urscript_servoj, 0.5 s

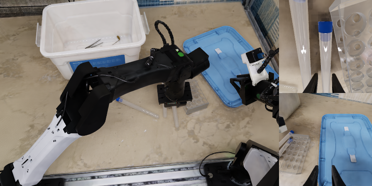R joints -34 49 24 -23 -43 -37, 252 -337 118, 78 28 -56, 34 -94 0, 24. L joints -62 144 128 -68 1 -60, 233 -149 21, 1 -11 -99, -4 -99 11, 25. Camera -119 -1 714, 51 -5 -86, -9 -100 0
servoj([-0.5967, 0.8525, 0.4231, -0.4042, -0.7491, -0.6512]) # right
rq_move(189) # right
servoj([-1.0736, 2.5088, 2.2376, -1.1838, 0.0248, -1.0440]) # left
rq_move(188) # left

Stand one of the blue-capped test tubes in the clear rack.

servoj([-1.0692, 2.4959, 2.1958, -1.1388, 0.0492, -1.0475]) # left
rq_move(189) # left
